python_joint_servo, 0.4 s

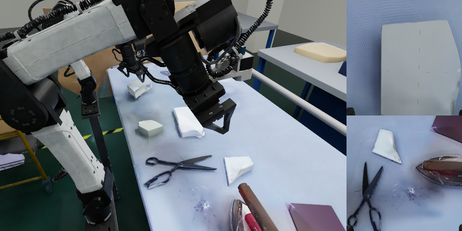R joints -13 78 99 -83 -5 -11, 283 -348 306, 48 -1 -88, -1 -100 1, 94. L joints 0 74 49 -55 -11 -37, 239 330 90, 18 19 -96, 62 -79 -4, 93. Camera 81 -664 570, 28 76 -59, 94 -34 0
right.servo_j([-0.222, 1.363, 1.724, -1.446, -0.094, -0.189])
right.gripper.move(0.094)
left.servo_j([-0.004, 1.290, 0.864, -0.960, -0.189, -0.651])
left.gripper.move(0.093)

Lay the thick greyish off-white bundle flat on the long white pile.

left.servo_j([0.006, 1.374, 0.744, -0.735, -0.133, -0.618])
